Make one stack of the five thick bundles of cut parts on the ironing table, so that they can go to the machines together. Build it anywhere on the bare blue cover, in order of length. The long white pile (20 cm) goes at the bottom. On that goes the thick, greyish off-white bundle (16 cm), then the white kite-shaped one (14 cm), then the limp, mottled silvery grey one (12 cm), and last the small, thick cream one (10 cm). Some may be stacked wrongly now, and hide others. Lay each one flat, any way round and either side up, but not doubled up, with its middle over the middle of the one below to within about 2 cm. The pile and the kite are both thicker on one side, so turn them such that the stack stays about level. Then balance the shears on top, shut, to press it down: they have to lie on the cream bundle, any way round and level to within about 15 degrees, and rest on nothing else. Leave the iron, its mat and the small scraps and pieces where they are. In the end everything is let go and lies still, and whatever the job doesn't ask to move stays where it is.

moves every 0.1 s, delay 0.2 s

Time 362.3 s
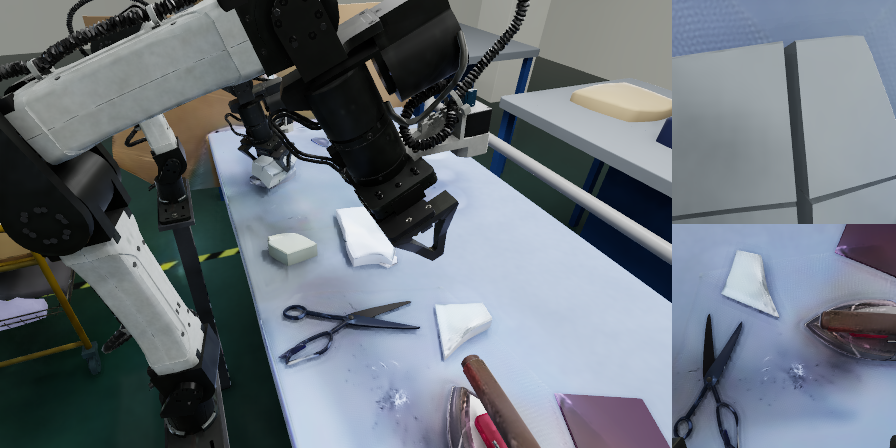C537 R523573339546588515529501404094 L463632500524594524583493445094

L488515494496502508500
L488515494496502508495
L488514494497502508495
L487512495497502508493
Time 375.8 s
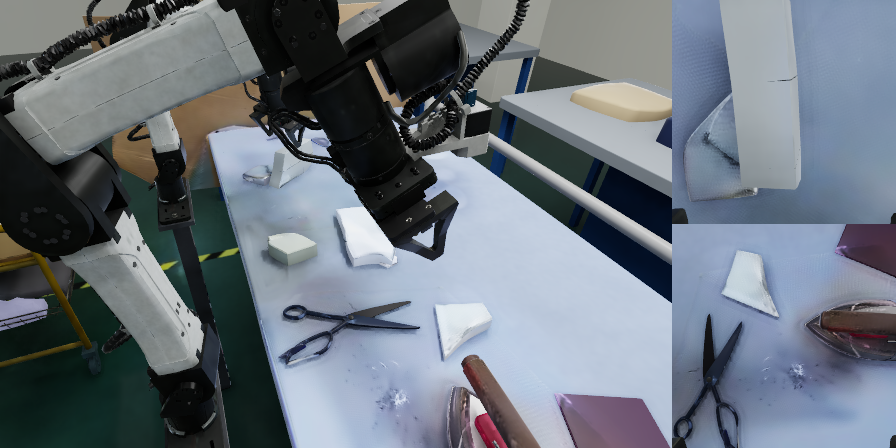C537 R523573339546588515529501404094 L473612501511598515580500440094

L505535508485504504492
L504547499489504503492
L503548492492503501492
L504546491493502500494
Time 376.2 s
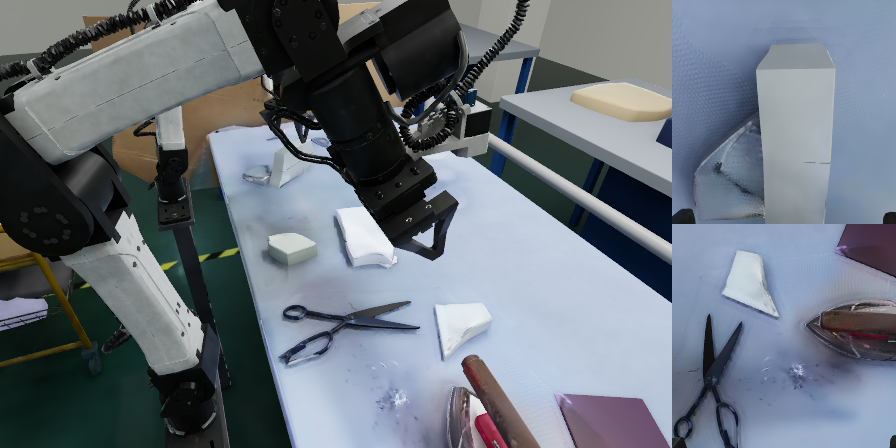C537 R523573339546588515529501404094 L475618509506600503581497442083

L507534493494502499500
L508524494495501498500
L506519493494501499492
L503519492494501500495
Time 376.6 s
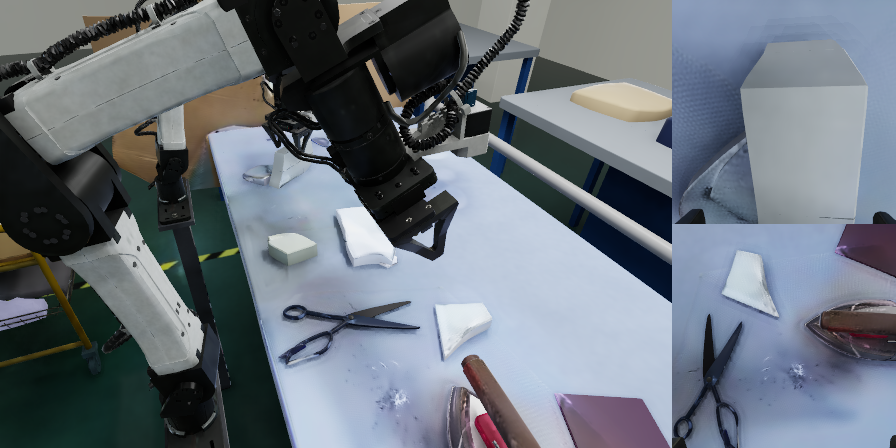C537 R523573339546588515529501404094 L475625509506600502581497441078

L501519491494501501492
L501519491494500501492
L500516492494500501492
L501509494496500500492
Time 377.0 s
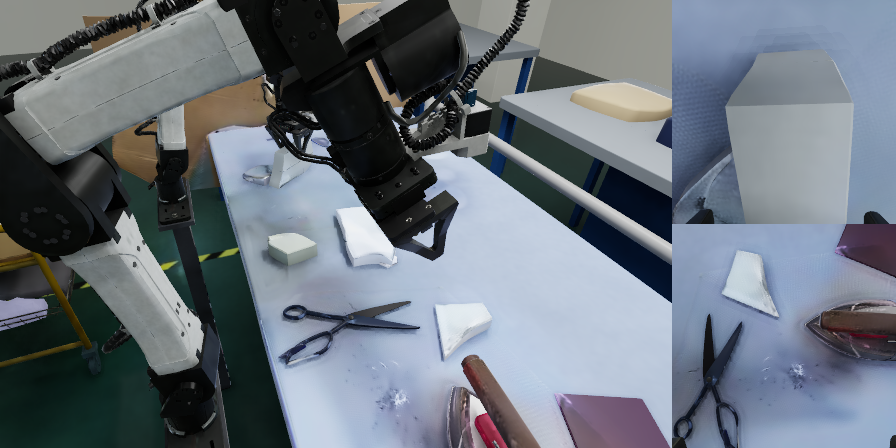C537 R523573339546588515529501404094 L475628508506600500580496441065

L502503497498500499492
L501501499499500500492
L499500500500500500492
L499500500500500501492
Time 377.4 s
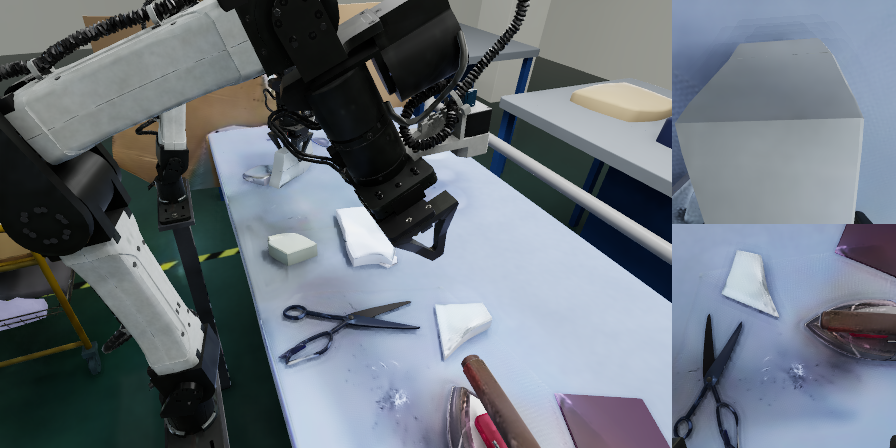C537 R523573339546588515529501404094 L476630507506600497580493441053

L499500500500500501492
L499500500500500501492
L499500500500500501492
L499500500500500501492
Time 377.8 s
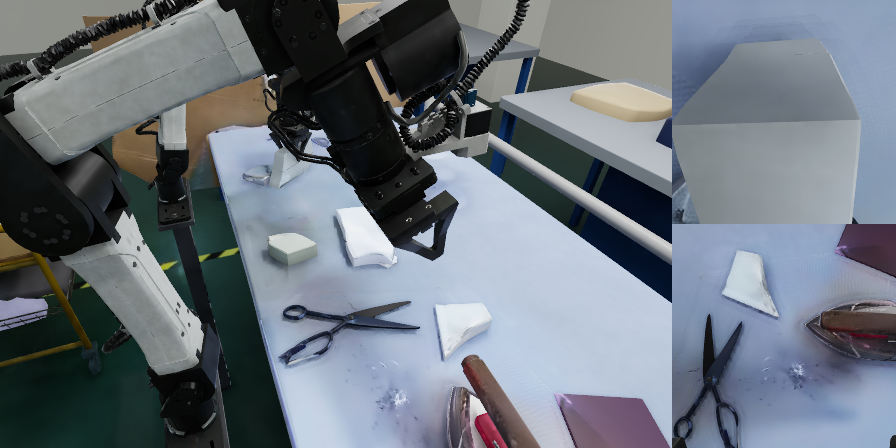C537 R523573339546588515529501404094 L476630507506600497580493441041

L499499500500500501492
L499499500500500501492
L499499500500500500492
L499499500500500500492
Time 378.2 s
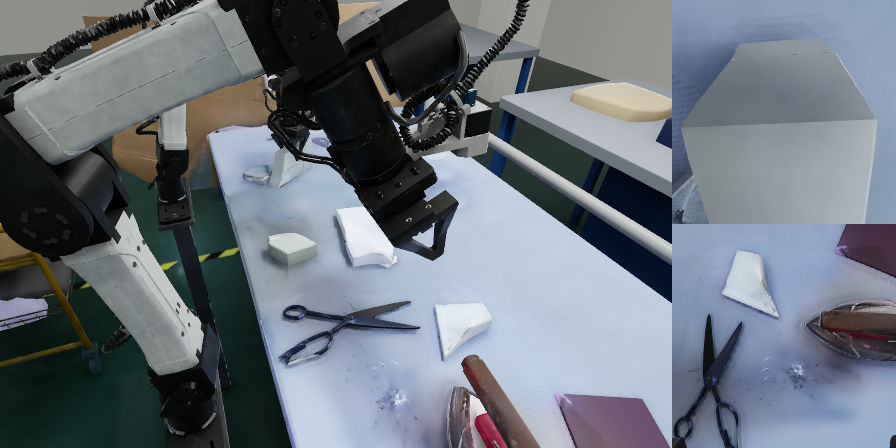C537 R523573339546588515529501404094 L476630507506600496580493441030

L499499501501500501492
L499499501501500501492
L499499501501500501493
L499499500500500500495
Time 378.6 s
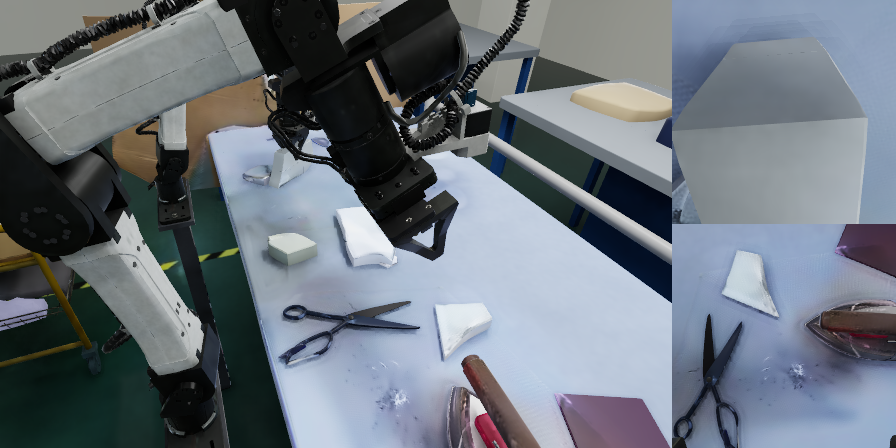C537 R523573339546588515529501404094 L476630506506600496580493441023

L499499500500500500495
L499499500500500500506
hold
hold
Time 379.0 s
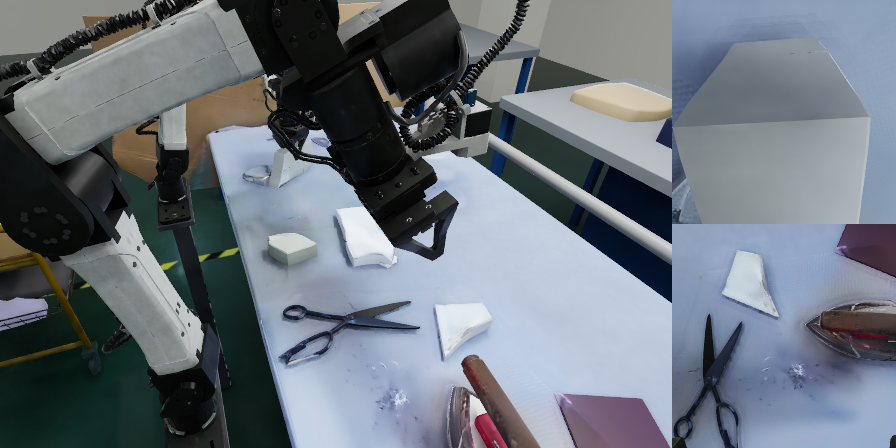C537 R523573339546588515529501404094 L476630506506600496580493441023

hold
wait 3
L500489499
L502479498
L512469489
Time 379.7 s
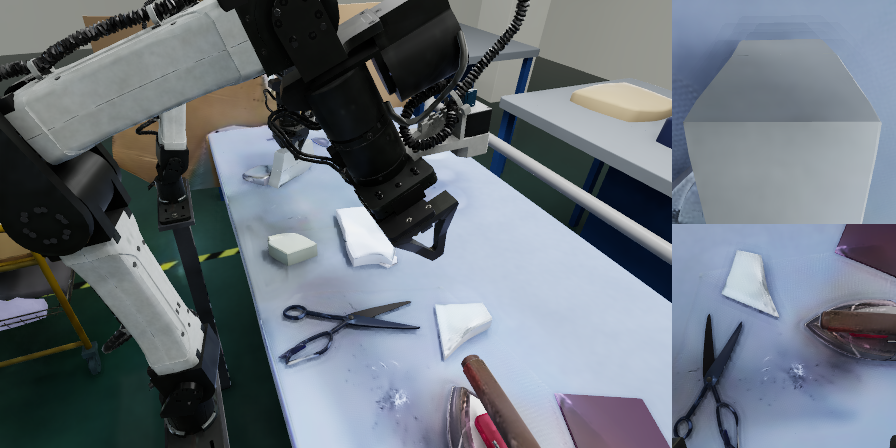C537 R523573339546588515529501404094 L476630506506600496580493441023

L522464481501501499500
L529471470499507497500
L530482464496511496500
L529494462493512497500
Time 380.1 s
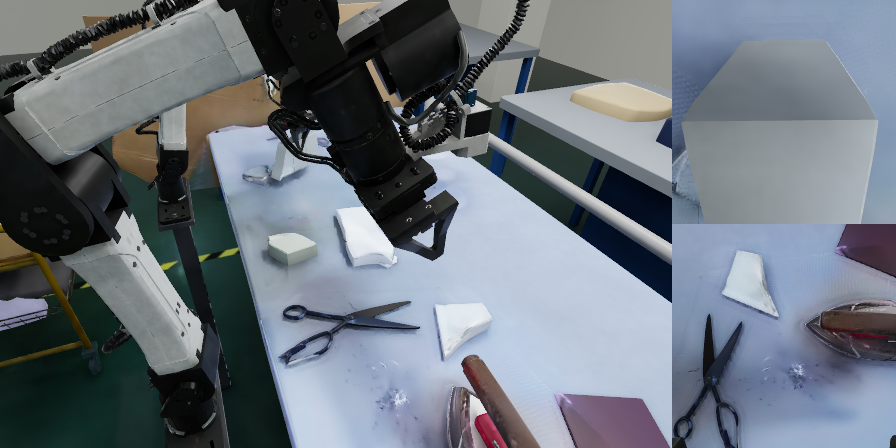C537 R523573339546588515529501404094 L482620502508600496577491437023

L532499461492513496500
L537499459492514495500
L539498458491515493500
L541499459490517491500
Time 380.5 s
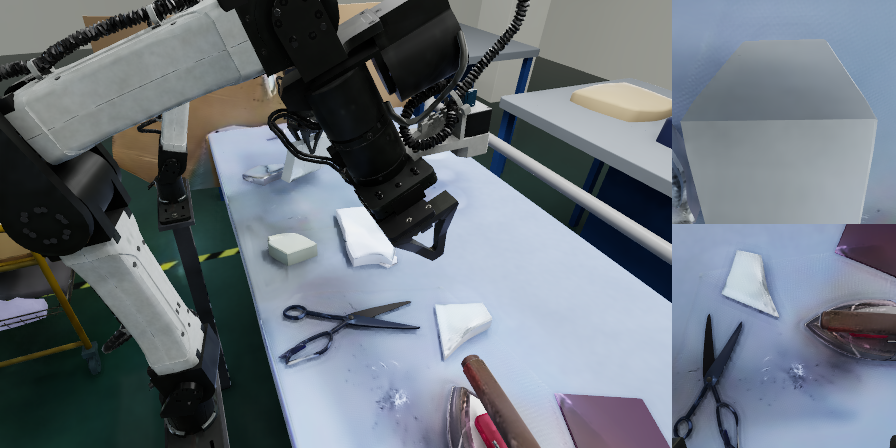C537 R523573339546588515529501404094 L490620491509599492567488427023

L539501459489519490500
L534508469481518486500
L530514478473516481500
L521519494466512477500
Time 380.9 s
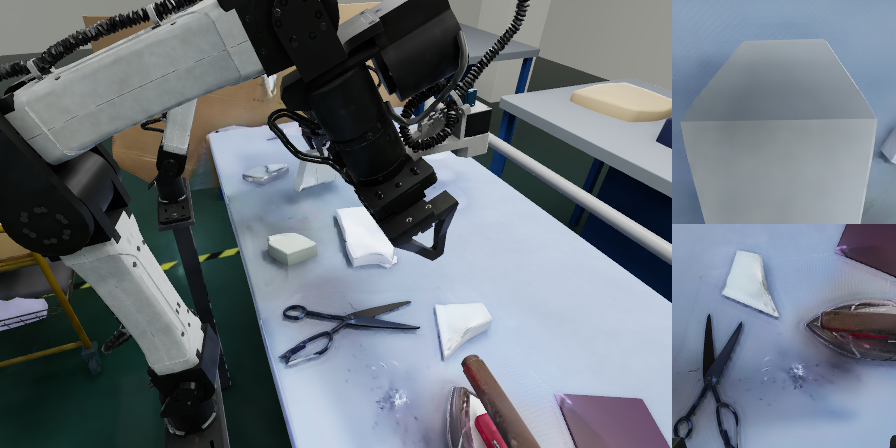C537 R523573339546588515529501404094 L499621479510598481553478418023

L512525506463510476500
L507524511462507475500
L509519509461506472500
L510511504468505473500
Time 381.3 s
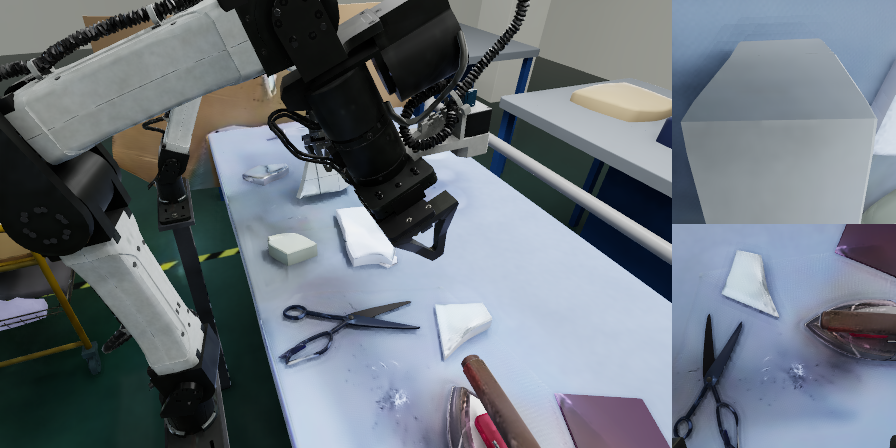C537 R523573339546588515529501404094 L499629483521584450544446428023

L508512502475504478500
L509511499486504484500
L508510497493503489500
L507509497497503492500
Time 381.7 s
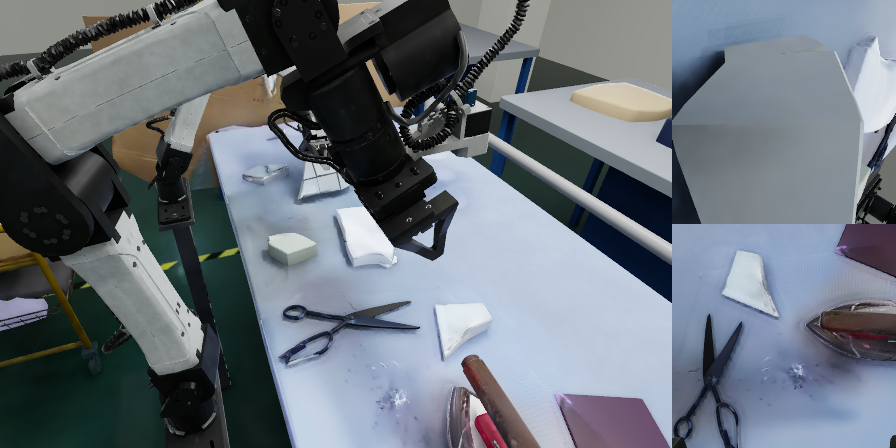C537 R523573339546588515529501404094 L499630486534560428532420448023

L506508497498502494500
L505505496497501495500
L505504496497501495500
L504503496497500496500
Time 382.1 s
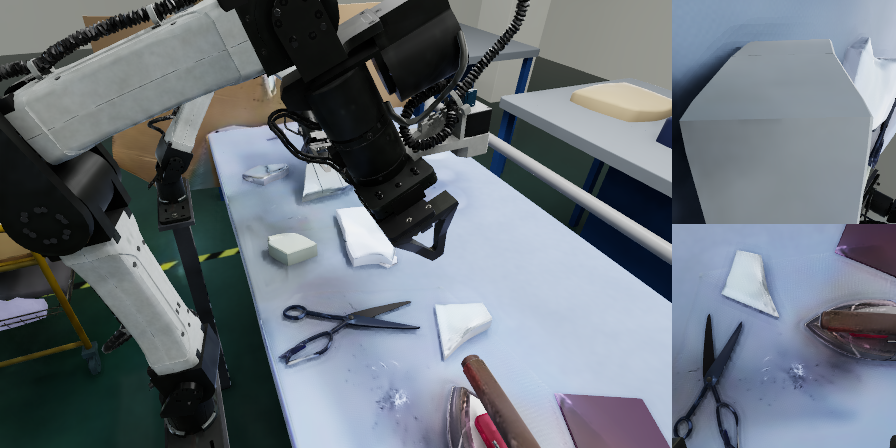C537 R523573339546588515529501404094 L499632486535559427528419448023

L504501496497500497500
L503499497
L502498498
L501498498
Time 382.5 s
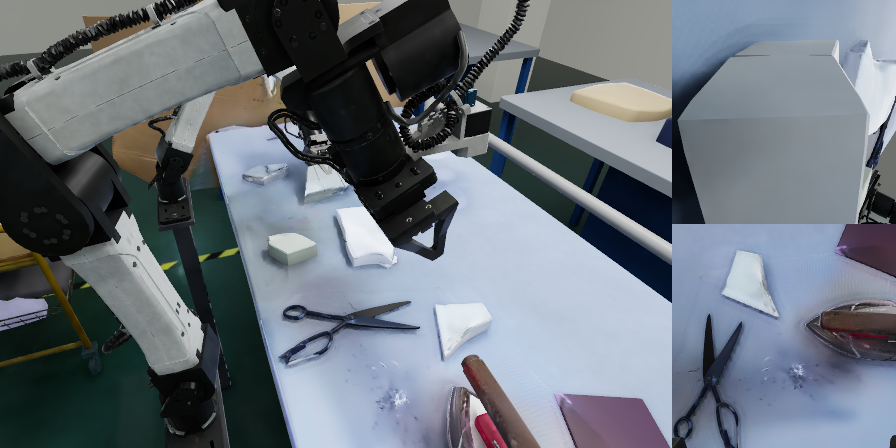C537 R523573339546588515529501404094 L500633486536557426525418449023

hold
hold
hold
hold
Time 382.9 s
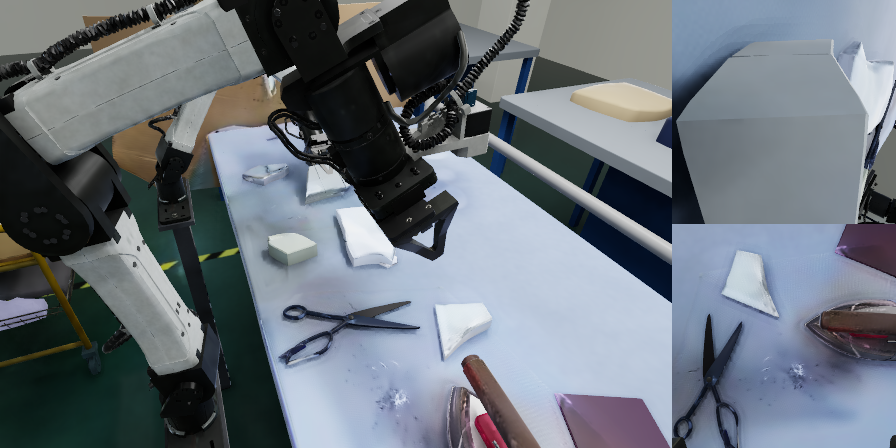C537 R523573339546588515529501404094 L501633485537556425524417450023

hold
L499500500500500501534
L499500500500500501534
L499500501500500501519
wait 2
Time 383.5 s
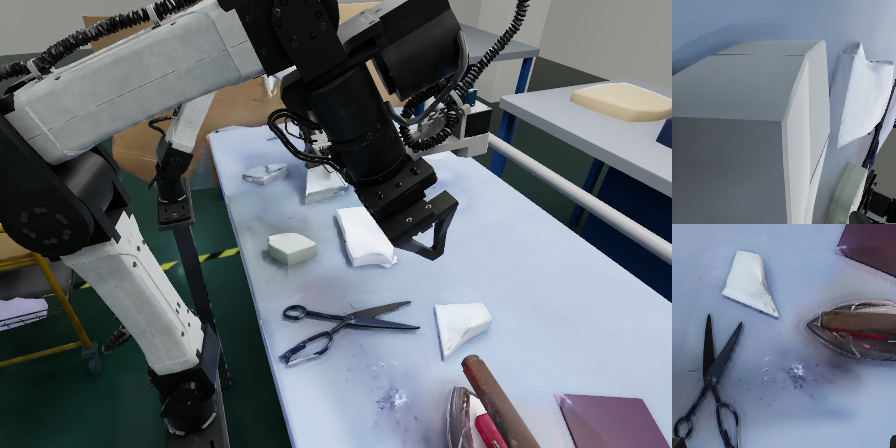C537 R523573339546588515529501404094 L501633485537556425524417450056

hold
L495499509
L491499518
L485494531
L480489544
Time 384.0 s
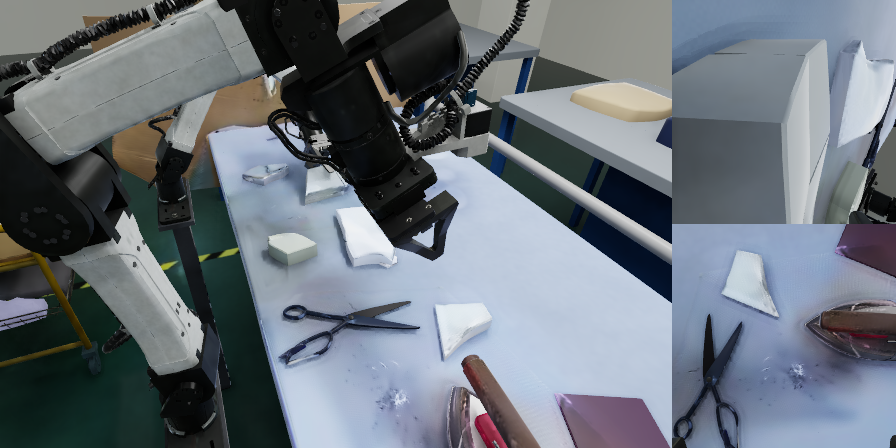C537 R523573339546588515529501404094 L500633486536555425524417450056

L481474536510499502500
L483464520519499505500
L486464500531499508514
L491462490541497509514
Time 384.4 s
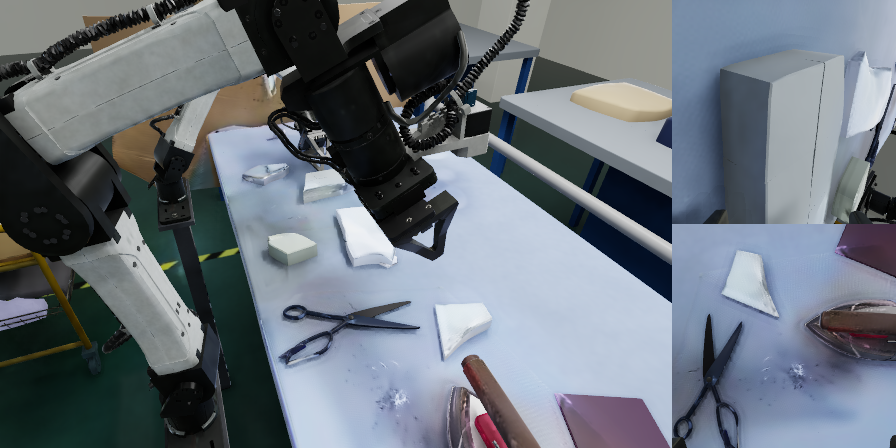C537 R523573339546588515529501404094 L496630498539559429527419448056

L493476487547493510518
L498492493551490509511
L504510499551487508519
L510517504551485505514
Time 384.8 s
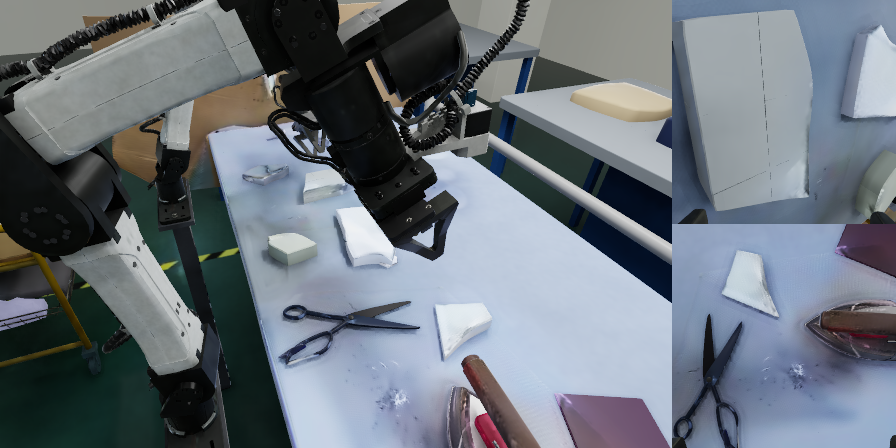C537 R523573339546588515529501404094 L493619486530584455528447420080

L515517510545485501507
L518512516540485497500
L517500523529486493500
L515495526520487492500
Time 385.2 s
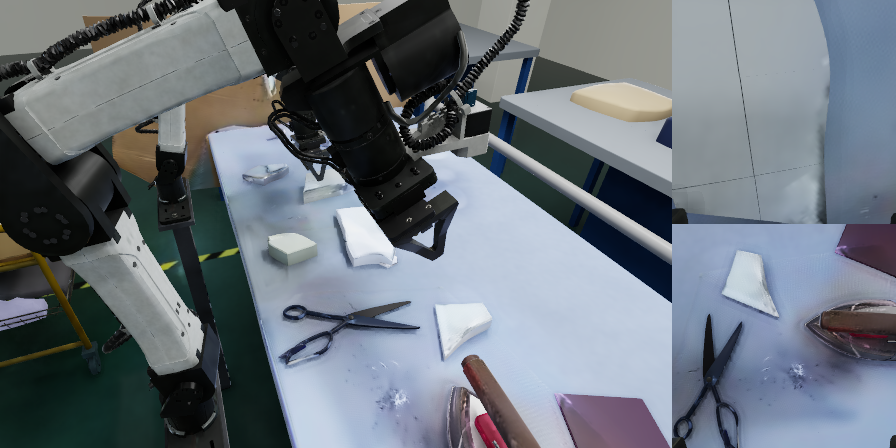C537 R523573339546588515529501404094 L493628477520597490531484406094

L511493525513489493500
L510493520510492494500
L509493517508494494500
L509493515508495494500
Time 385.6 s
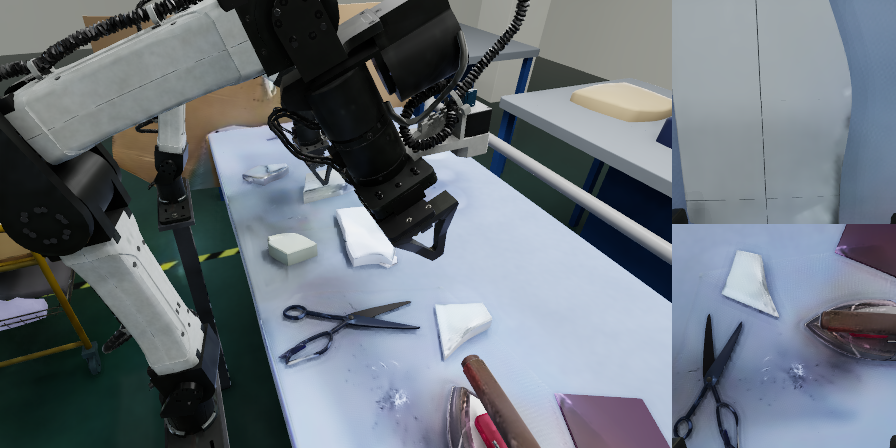C537 R523573339546588515529501404094 L494629480522598502537494407094

L507494513507496495500
L504494510505497496500
L502495506503498497500
L501495504
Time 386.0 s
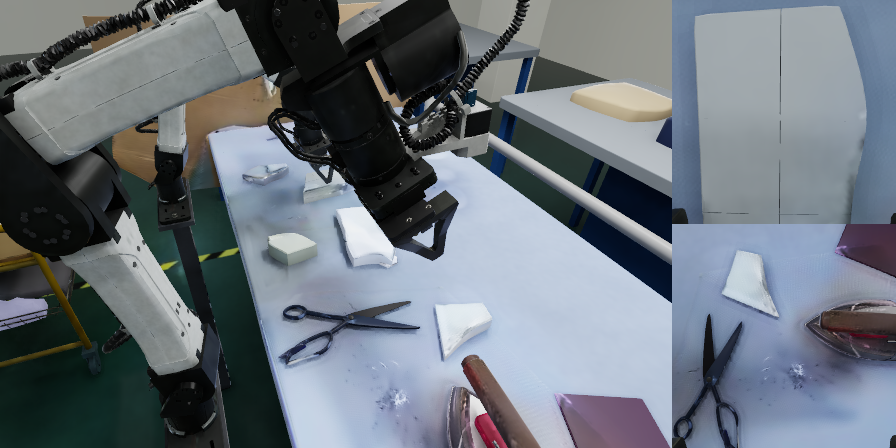C537 R523573339546588515529501404094 L496628482525596509540498408094

L501494502
L500494501
L500496499
hold
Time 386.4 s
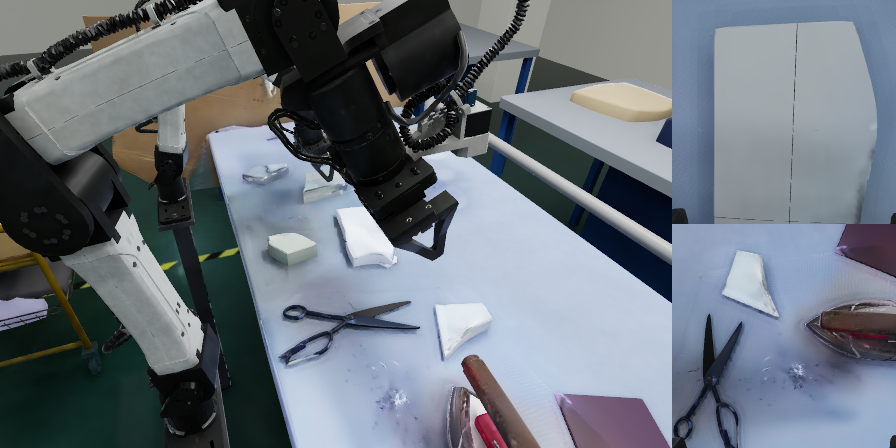C537 R523573339546588515529501404094 L496627484527596511541499409094

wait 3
L506513501499503501500
L512524503499507501500
L512532503499506501500
L508540501499506502500
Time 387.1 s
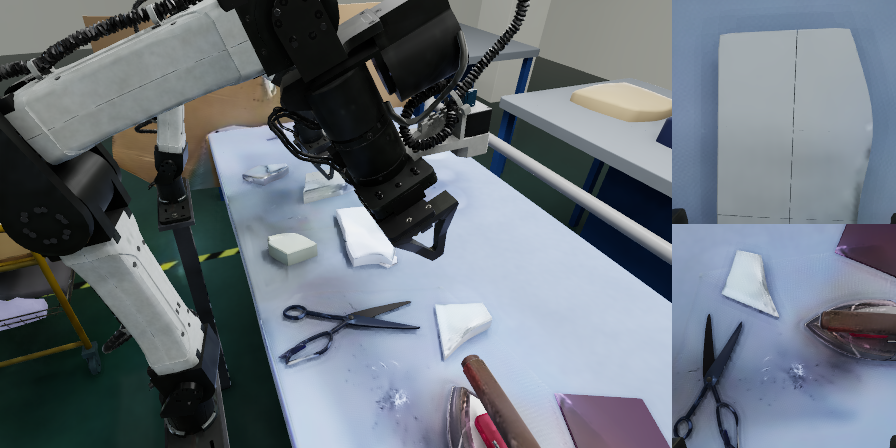C537 R523573339546588515529501404094 L498627484529595511541498409094

L503538498499505503500
L504531497498504502500
L505524497498503501500
L504522497498503501500
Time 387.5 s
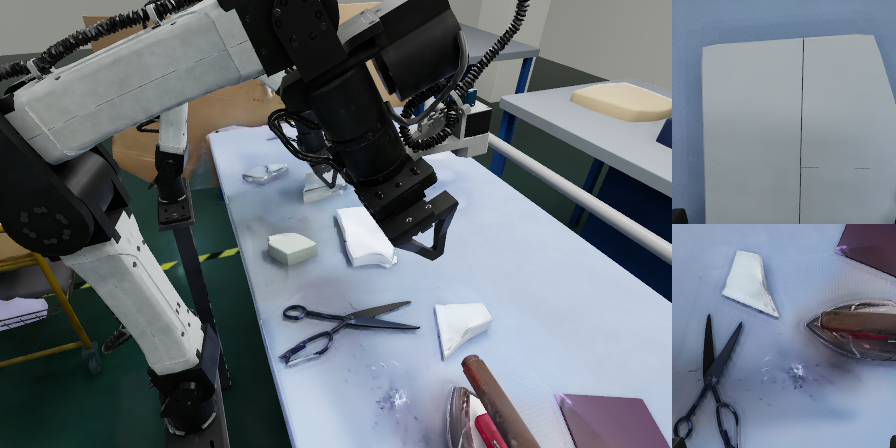C537 R523573339546588515529501404094 L499635485528595511538499408094

L502520497498503502500
L501518497498503503500
L500517496498503503500
L499516496498503504500
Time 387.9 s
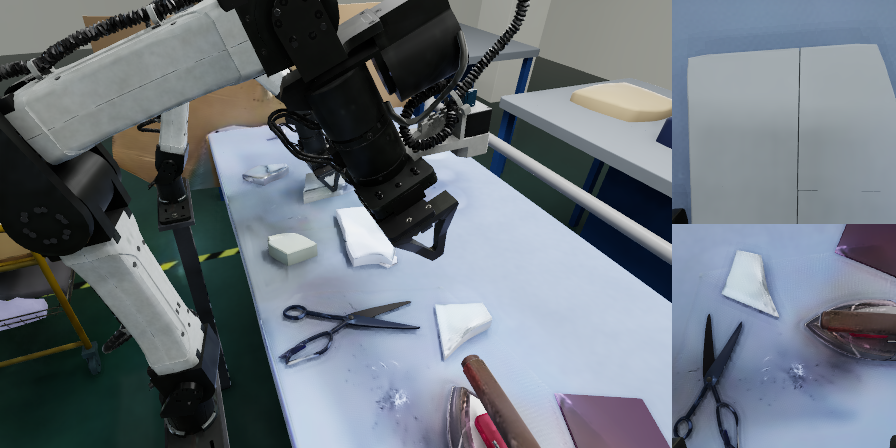C537 R523573339546588515529501404094 L500636485530595511538499408094

L499516496498503504495
L498516496498503504495
L499513497498503503493
L500506497498502501493
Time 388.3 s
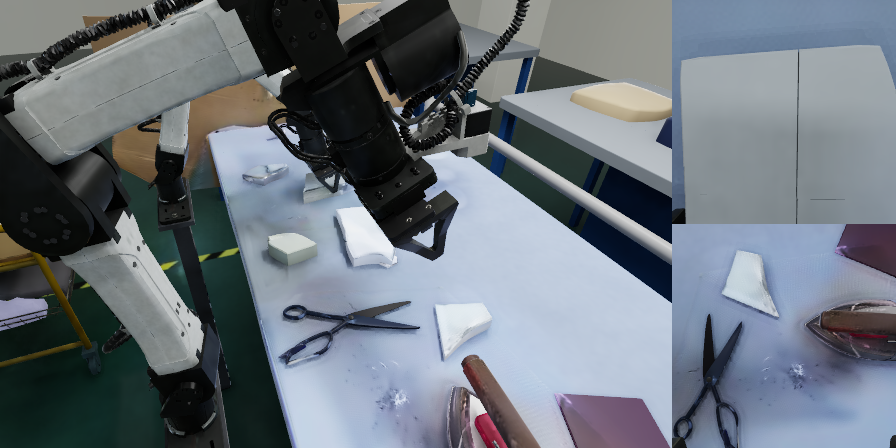C537 R523573339546588515529501404094 L499639485528595511538500407090

L500503498499501500493
L500502499499500500493
L499501500500500501493
L499501500500500501493
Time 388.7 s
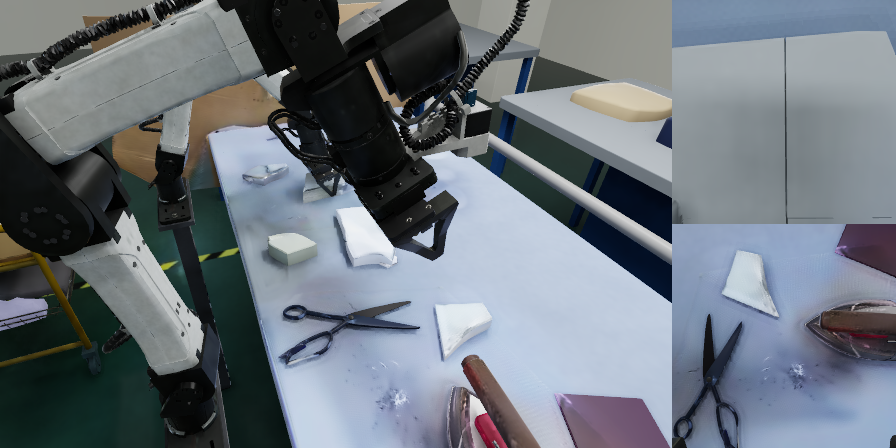C537 R523573339546588515529501404094 L500640485528596509536499407082

L499501500500500501495
L499501500500500501495
L499501500500500501506
hold
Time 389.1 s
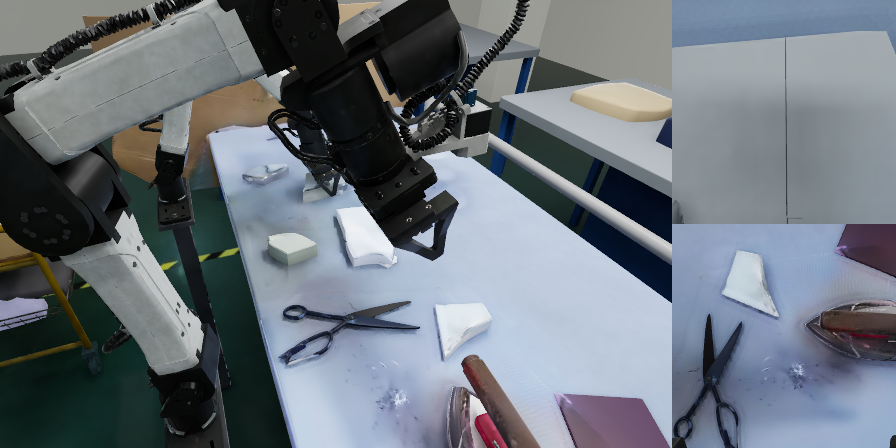C537 R523573339546588515529501404094 L500640485528596509536499407081

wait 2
L499491500
L499481500
L500459499500502501500
L501439499500505500500
L505427491500516501500
L504424482499526503500
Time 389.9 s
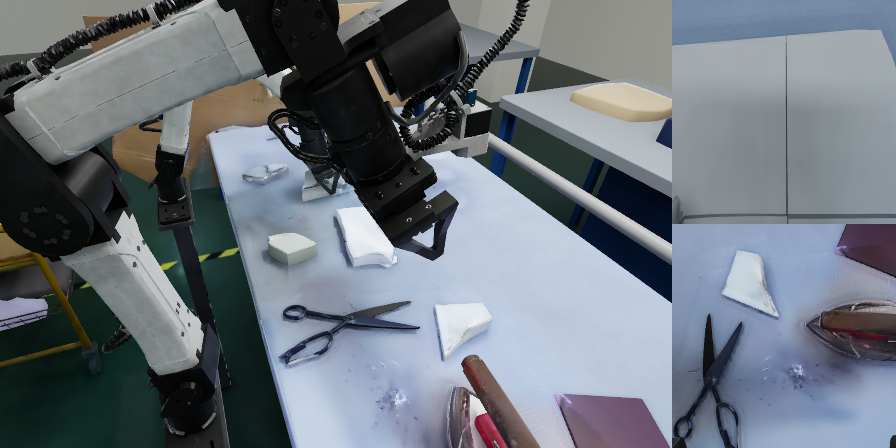C537 R523573339546588515529501404094 L500636484525596509534499406081

L504432470499535504500
L502444460498541506500
L500462450498545508500
L500476448497547509500
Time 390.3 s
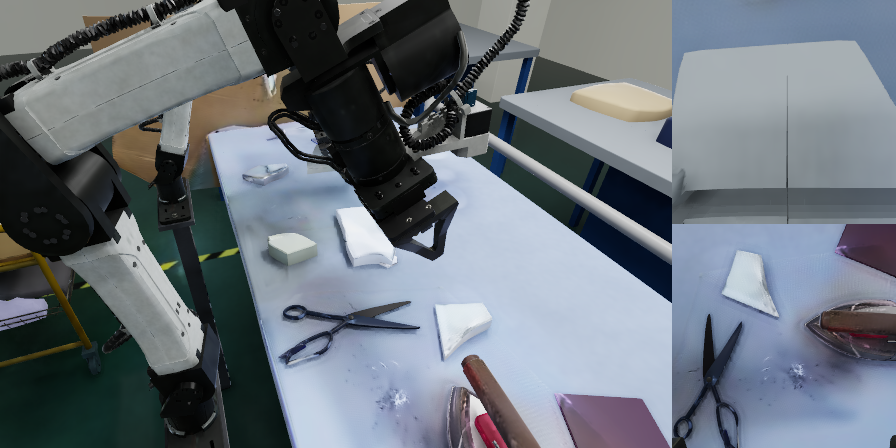C537 R523573339546588515529501404094 L507615479528596502508500400081

L500486448497547508500
L502487448496547506500
L504488447495547503500
L506489447494547501500
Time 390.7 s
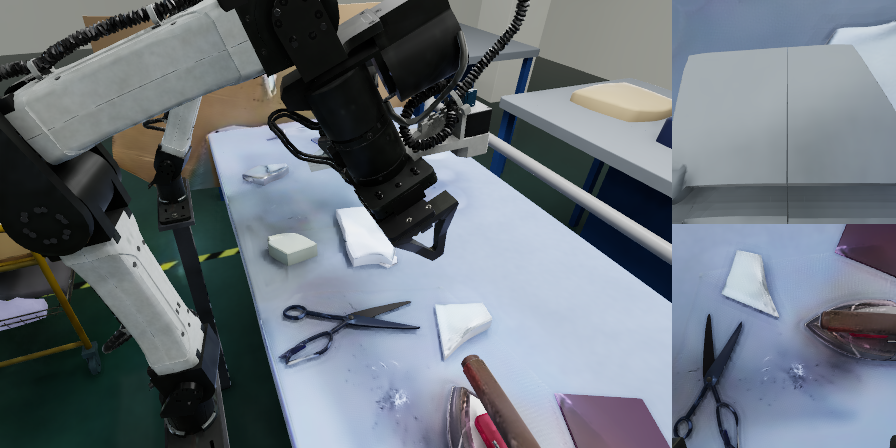C537 R523573339546588515529501404094 L511612463519598489463497407081

L505494447493546500500
L505498448492546499500
L503505451492545498500
L502509454491543497500
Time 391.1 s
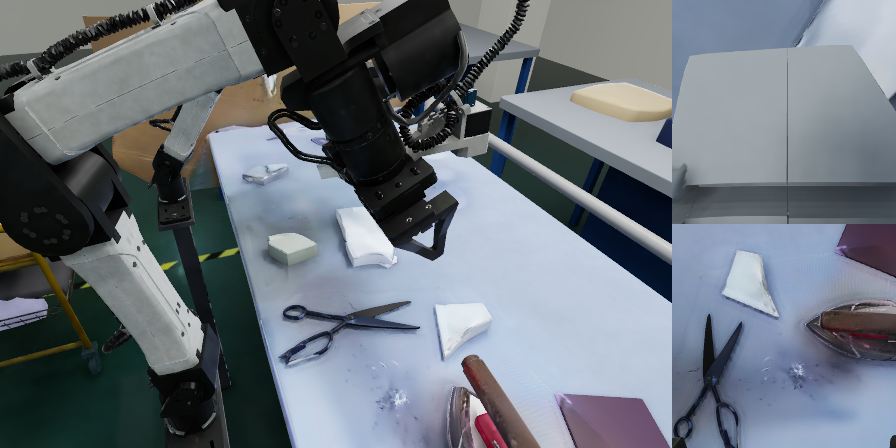C537 R523573339546588515529501404094 L516613447512597478426494433081

L499510464492536497500
L498509472492529496500
L496500481494519497500
L498494486495511497500
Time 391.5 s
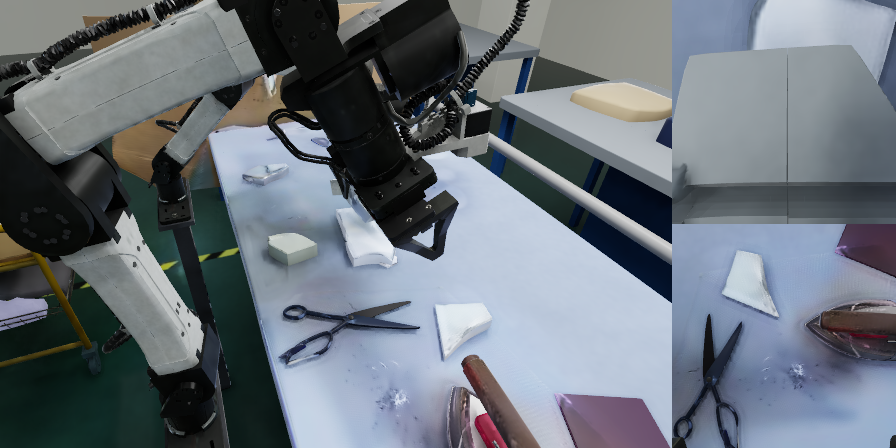C537 R523573339546588515529501404094 L517620437503595469407492465081

L498493489496506498500
L498493490496504499500
L498493490496503499500
L499493490497502499500
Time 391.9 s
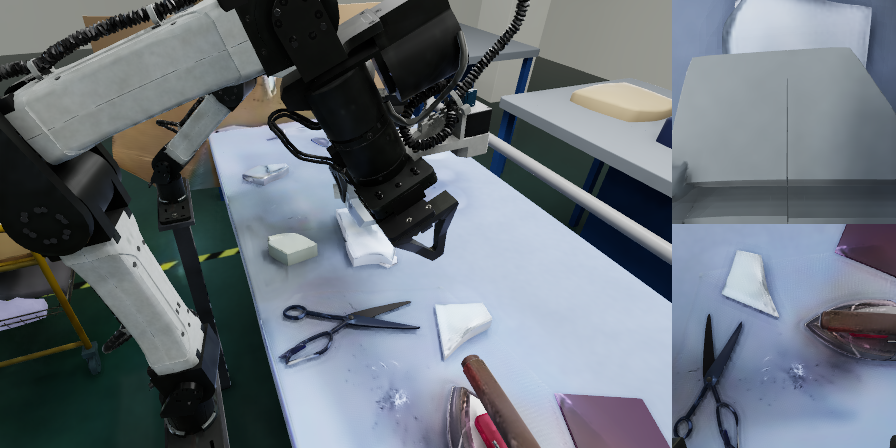C537 R523573339546588515529501404094 L516620436502595467404493472081

L499494492497501499500
L499494494
L500494497
L500495499
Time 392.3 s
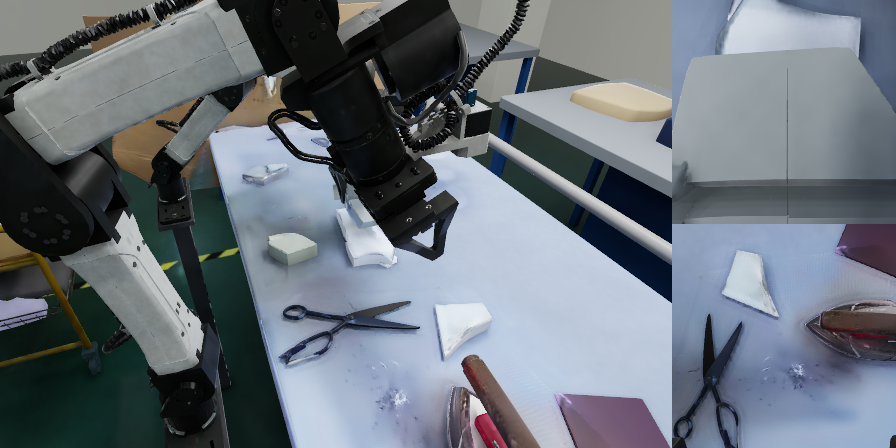C537 R523573339546588515529501404094 L516620434501594465404492474081

L501495500
L501495500
L501496501
L501496501
L501496501
L501496501
L501496501
L500496500
L500496500
L500496500
L500496501
L500496501
L500496500
L500497500
hold
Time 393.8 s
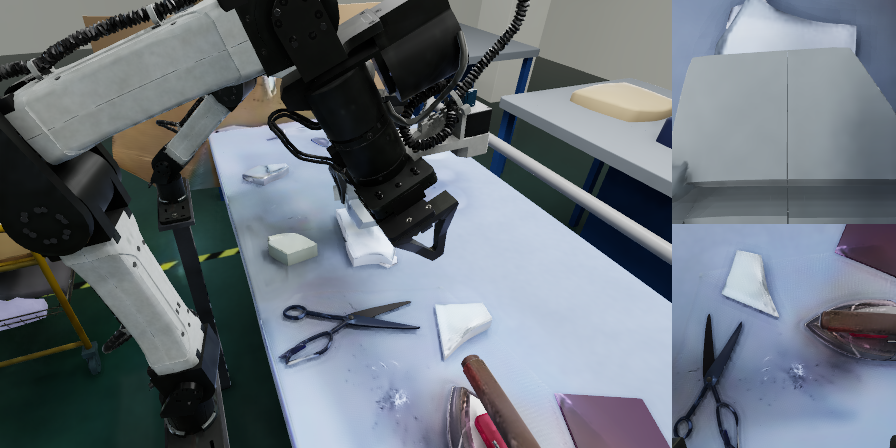C537 R523573339546588515529501404094 L516619433502593464404492475081

hold
hold
hold
L500511492502502505500
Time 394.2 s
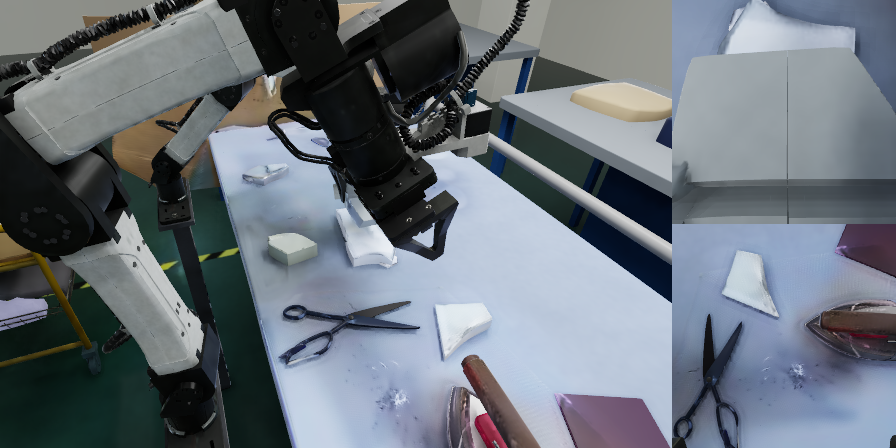C537 R523573339546588515529501404094 L516619433502593464404493475081

L501521483503503509500
L500534484503503510500
L491554489504502514500
L484560500504500516500
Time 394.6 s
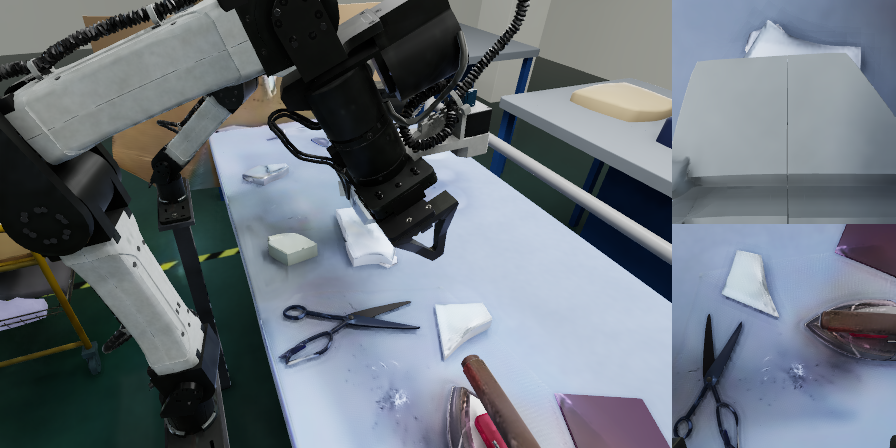C537 R523573339546588515529501404094 L520615429506593463403498478081

L488555504504499513500
L494546505503498509500
L498542504503499506500
L498537504502499506500
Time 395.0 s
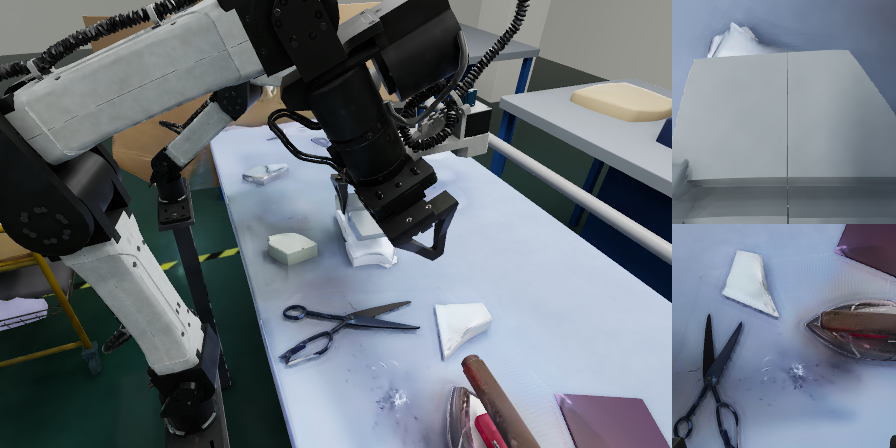C537 R523573339546588515529501404094 L516624427498594465403490479081

L498532504502499506500
L498528504502499506500
L497528504503499506500
L496528504503499506500
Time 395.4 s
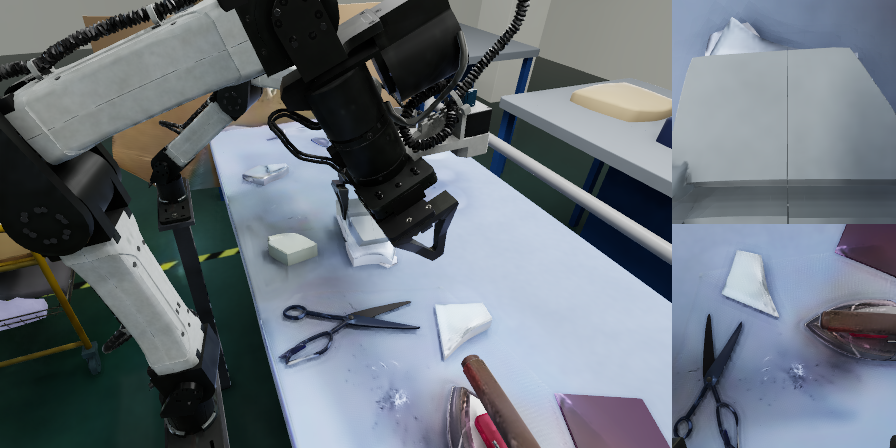C537 R523573339546588515529501404094 L516626427498594465403490479081

L496528504503499506500
L496527504503499506500
L497521504502499505500
L498511504502499503514
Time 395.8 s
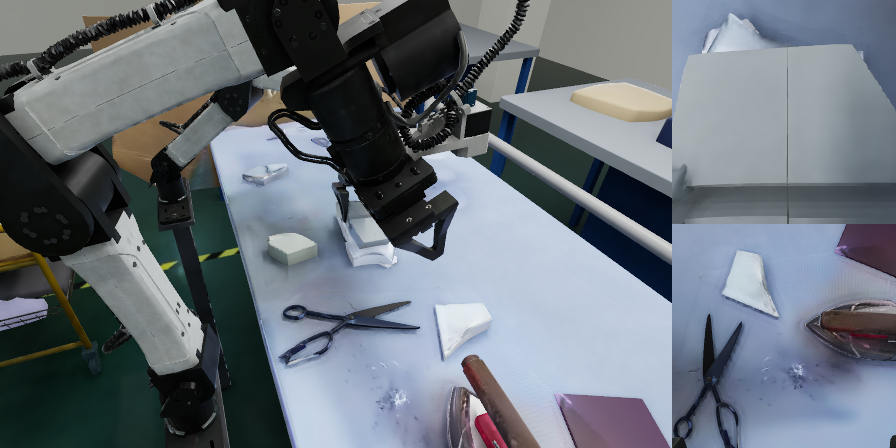C537 R523573339546588515529501404094 L516630427496594465403487478081

L499502503501499501514
L500498502501500500509
L500498502
L500498502
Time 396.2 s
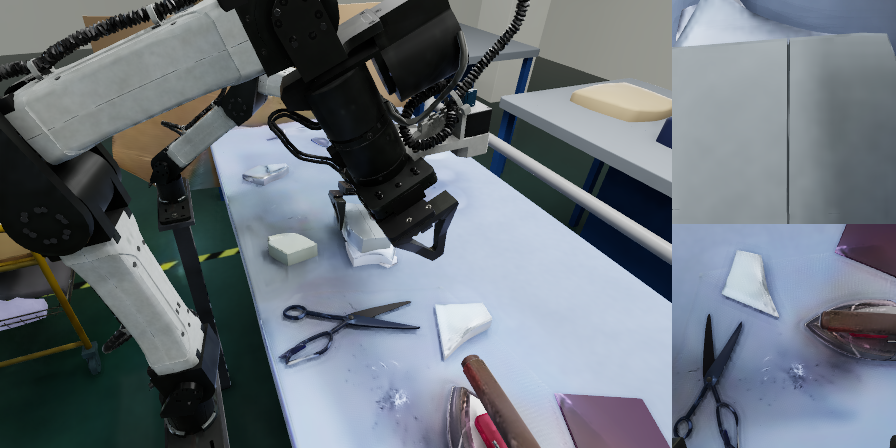C537 R523573339546588515529501404094 L516634427493594466404485478094

L500498501
L500498501
L500498501
L500498501
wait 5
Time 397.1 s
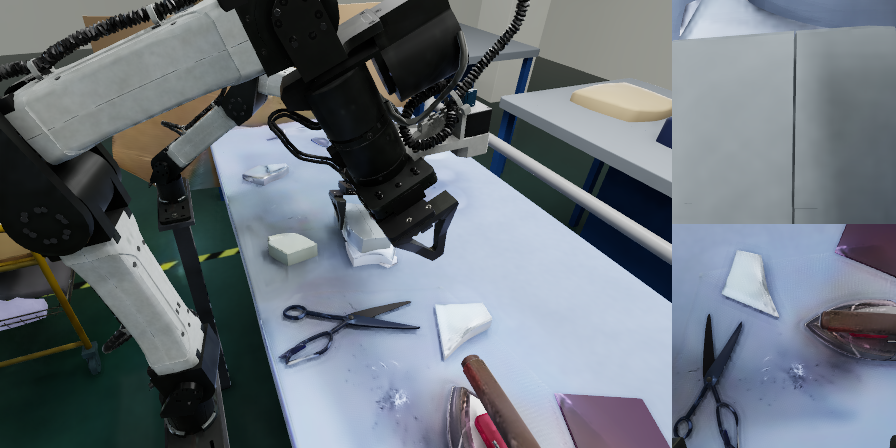C537 R523573339546588515529501404094 L516633428494594467404486477094

L498500500
L498500500
hold
hold
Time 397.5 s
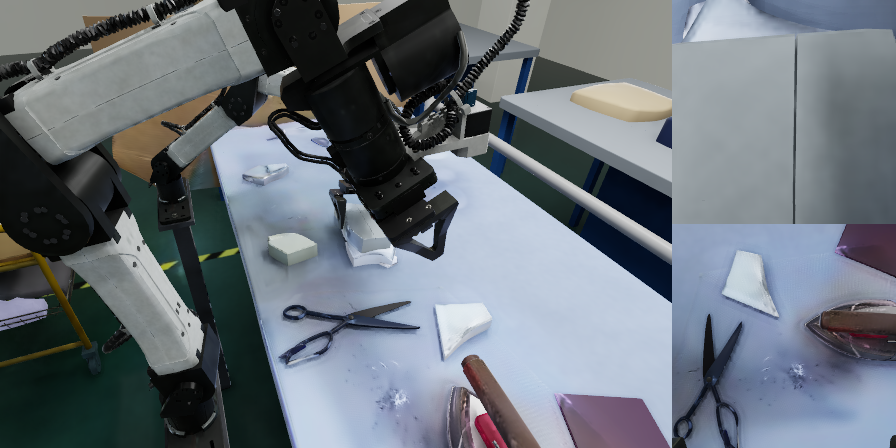C537 R523573339546588515529501404094 L516633428494594467404486477094

hold
hold
R510513507497494502500 L501490501
R519526513494488505500 L502480502
R532540522490479509482 L503458505499499498500
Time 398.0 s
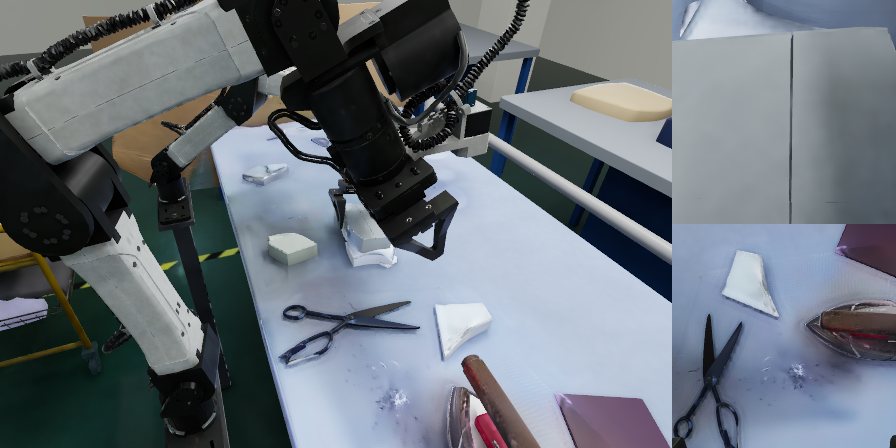C537 R523573340545588515529501404094 L516632428493594467404485477094

R542548526486473511482 L501444508499499498500
R545550527486468511480 L494450514497489491500
R532528517490476505489 L487472512497489494500
R531522516492475503495 L480482516494480488500
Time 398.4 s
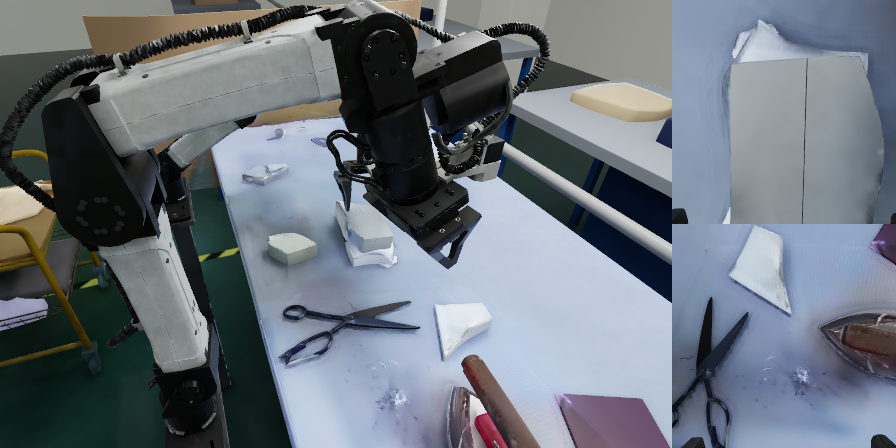C537 R533589348526595515551500414072 L521617429503594465403494475094

R528528516493473503500 L498465520492471477500
R532545521492468507500 L497452529490462473500
R525564519493470510500 L502441536489458472500
R522568517495472509500 L501444540487457474500
